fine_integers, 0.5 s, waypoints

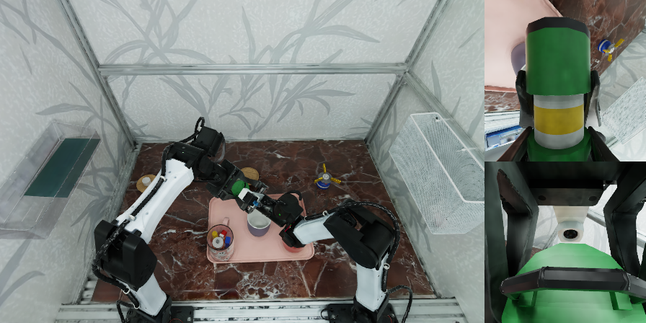R 353 68 205, 59 79 16, 61 -57 54, 54. L 314 61 243, 8 -63 -77, 62 -58 54, 54. Camera -116 57 889, 64 -1 -77, -1 -100 0
35331,6836,20517,-13694,-12890,-21813,5387,31437,6144,24283,23167,8394,-1874,5384

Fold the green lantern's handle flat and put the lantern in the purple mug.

34463,5798,20782,-13468,-12813,-21973,6613,31357,6218,24333,23173,8403,-1826,1299
